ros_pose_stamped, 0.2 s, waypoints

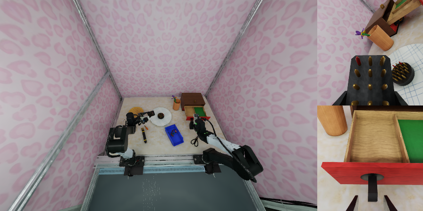R 310 -251 101, 85 -3 -53, -2 -100 1, 29. L 353 172 174, 56 -82 -12, -61 -32 -72, 48. Camera -134 87 887, 64 -1 -77, -2 -100 -1
right_pose: {position: {x: 0.3102, y: -0.2510, z: 0.1006}, orientation: {x: 0.875, y: -0.008, z: 0.484, w: 0.012}}
right_gripper: {position: 0.0290}
left_pose: {position: {x: 0.3530, y: 0.1717, z: 0.1737}, orientation: {x: 0.469, y: -0.583, z: 0.662, w: 0.051}}
left_gripper: {position: 0.0479}

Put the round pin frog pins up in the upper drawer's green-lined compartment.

right_pose: {position: {x: 0.3004, y: -0.2380, z: 0.1295}, orientation: {x: 0.893, y: -0.001, z: 0.449, w: 0.018}}
right_gripper: {position: 0.0303}
left_pose: {position: {x: 0.3530, y: 0.1716, z: 0.1737}, orientation: {x: 0.469, y: -0.583, z: 0.662, w: 0.051}}
left_gripper: {position: 0.0361}
